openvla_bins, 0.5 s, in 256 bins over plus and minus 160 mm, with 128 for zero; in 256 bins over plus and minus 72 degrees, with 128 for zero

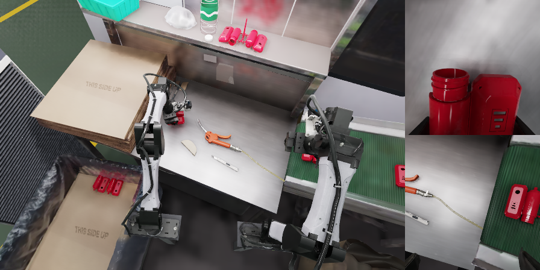R 338 29 737, 5 0 100, 99 11 -5, 92. L -146 -93 1113, 22 38 90, 19 89 -42, 74. Camera 962, 2 -51 -86

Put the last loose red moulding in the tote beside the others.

128 128 128 128 128 128 255 128 128 128 128 128 128 167
